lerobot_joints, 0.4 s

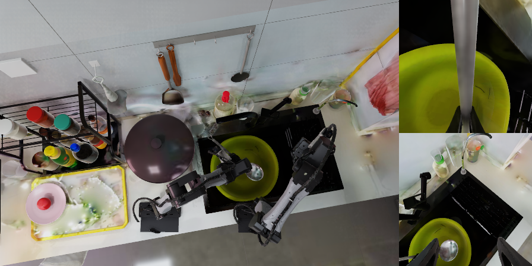R joints -35 71 94 -74 0 0, 237 -395 330, 52 -36 -77, -58 -82 0, 71. L joints -64 116 63 -11 -29 -100, 260 -120 -2, 60 -14 -79, 51 -69 51, 11. Camera -4 11 1423, 26 2 -97, 0 -100 -2
{"right_j1.pos": -35.0, "right_j2.pos": 70.7, "right_j3.pos": 93.9, "right_j4.pos": -73.7, "right_j5.pos": 0.0, "right_j6.pos": 0.4, "right_grip.pos": 77, "left_j1.pos": -64.2, "left_j2.pos": 115.6, "left_j3.pos": 63.0, "left_j4.pos": -11.3, "left_j5.pos": -28.6, "left_j6.pos": -100.2, "left_grip.pos": 12}

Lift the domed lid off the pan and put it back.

{"right_j1.pos": -35.0, "right_j2.pos": 70.7, "right_j3.pos": 93.9, "right_j4.pos": -73.7, "right_j5.pos": 0.0, "right_j6.pos": 0.4, "right_grip.pos": 77, "left_j1.pos": -65.6, "left_j2.pos": 122.7, "left_j3.pos": 62.5, "left_j4.pos": -11.2, "left_j5.pos": -29.7, "left_j6.pos": -106.1, "left_grip.pos": 0}
